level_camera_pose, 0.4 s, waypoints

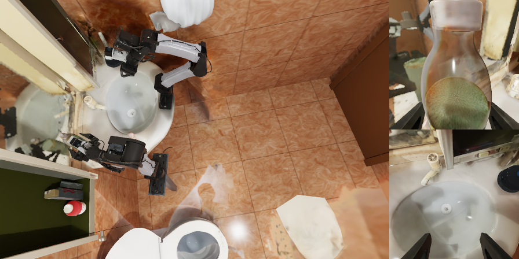R -339 828 622, -63 78 2, 4 1 100, 60. L -547 914 283, -87 8 48, 48 -2 88, 78. Camera 1058, 0 94 35, 100 0 0
R415707405437578502504501600060 L363729321413508548548498588078

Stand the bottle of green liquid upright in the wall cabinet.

L361724322412502547547500589045
